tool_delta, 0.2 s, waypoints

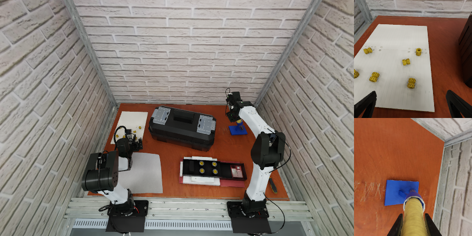R 392 730 607, 41 80 43, 84 -52 17, 27. L -279 832 496, -3 46 89, 100 -2 5, 93. Camera 895, 1 78 63, 100 -1 0

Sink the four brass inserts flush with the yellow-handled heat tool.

R496499505501501501473 L500500500
